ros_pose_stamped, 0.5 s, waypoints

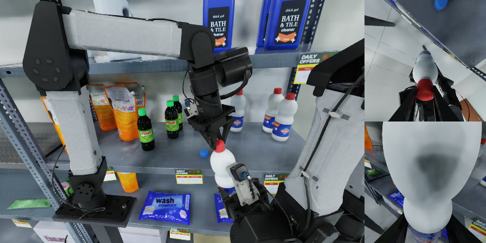R 83 -70 41, 88 42 -21, 46 -86 22, 64. L 95 -28 182, 1 -23 -97, 61 -77 18, 30. Camera -255 11 420, 89 13 -45, 12 -99 -5
right_pose: {position: {x: 0.0832, y: -0.0698, z: 0.0411}, orientation: {x: -0.733, y: -0.257, z: -0.626, w: 0.068}}
right_gripper: {position: 0.0636}
left_pose: {position: {x: 0.0947, y: -0.0279, z: 0.1817}, orientation: {x: 0.940, y: 0.321, z: -0.033, w: 0.109}}
left_gripper: {position: 0.0299}

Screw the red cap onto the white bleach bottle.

right_pose: {position: {x: 0.0834, y: -0.0681, z: 0.0468}, orientation: {x: -0.729, y: -0.249, z: -0.634, w: 0.070}}
right_gripper: {position: 0.0233}
left_pose: {position: {x: 0.0936, y: -0.0305, z: 0.1661}, orientation: {x: 0.974, y: -0.197, z: 0.022, w: 0.109}}
left_gripper: {position: 0.0269}
